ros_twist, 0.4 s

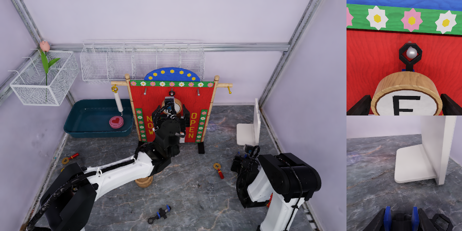R 373 -343 39, 91 -28 -32, -28 -96 2, 38. L 435 0 309, 100 -3 0, -3 -100 6, 89. Camera -57 18 817, 66 -4 -75, -3 -100 2

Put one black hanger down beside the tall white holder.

right_twist: {linear: {x: 0.000, y: 0.000, z: 0.000}, angular: {x: 0.00, y: 0.00, z: 0.00}}
right_gripper: {position: 0.066}
left_twist: {linear: {x: -0.092, y: 0.015, z: -0.050}, angular: {x: 0.20, y: 0.16, z: -0.03}}
left_gripper: {position: 0.090}
